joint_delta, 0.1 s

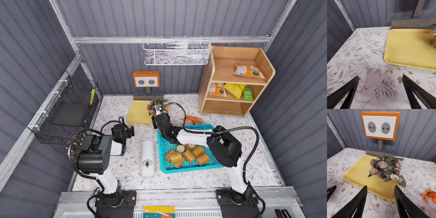R joints 51 122 80 16 34 14, 429 91 141, 90 25 -35, 26 -96 0, 57. L joints -2 99 26 43 -9 0, 402 321 53, 87 13 -48, 10 -99 -9, 90. Camera -123 60 873, 63 0 -77, -2 -100 -1

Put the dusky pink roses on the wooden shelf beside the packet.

R490520532504500493499
